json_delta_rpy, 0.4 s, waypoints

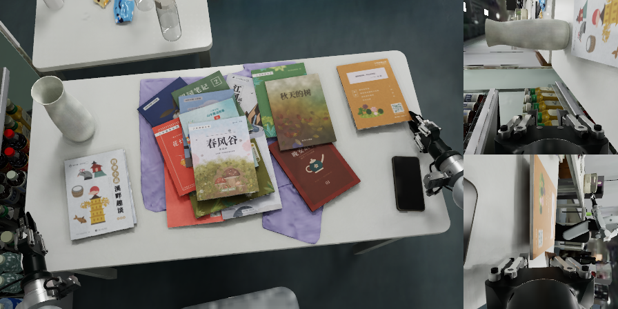R 587 -626 31, 92 8 -38, 37 4 93, 26. L 500 464 108, 96 20 -18, -17 -4 -98, 30. Camera 185 -4 1133, 33 -7 -94, -20 -98 0

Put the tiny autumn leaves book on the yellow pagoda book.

{"right": {"position": {"x": -41.1, "y": 16.6, "z": 17.9}, "rotation": {"roll": -0.1, "pitch": 0.9, "yaw": 3.8}}, "left": {"position": {"x": 0.0, "y": 0.2, "z": 0.0}, "rotation": {"roll": 0.0, "pitch": -0.1, "yaw": 0.0}}}
